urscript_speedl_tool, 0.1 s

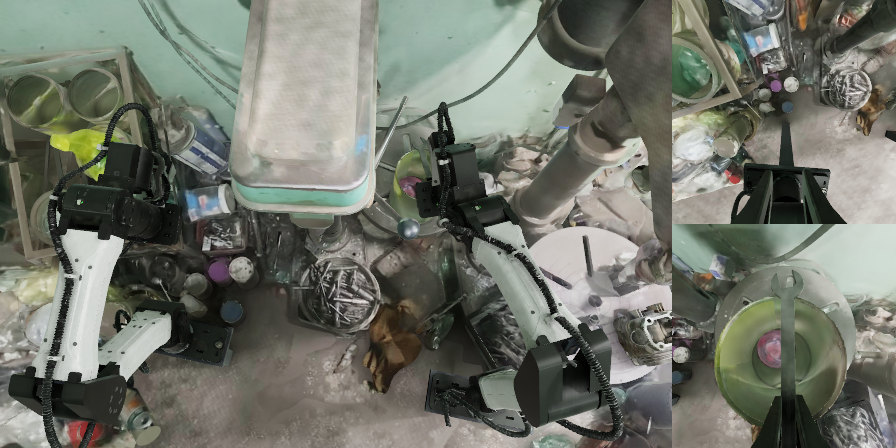R 188 887 401, -9 81 58, 98 -2 18, 11. L -303 845 304, 3 97 24, 99 0 -12, 23. Camera 1041, 0 94 34, 100 0 0

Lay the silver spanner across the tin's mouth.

speedl(in_tool([0.001, -0.005, 0.002, 0.00, 0.00, 0.00]), a=5) # right
rq_move(255) # right
speedl(in_tool([0.000, 0.000, 0.000, 0.00, 0.00, 0.00]), a=5) # left
rq_move(191) # left
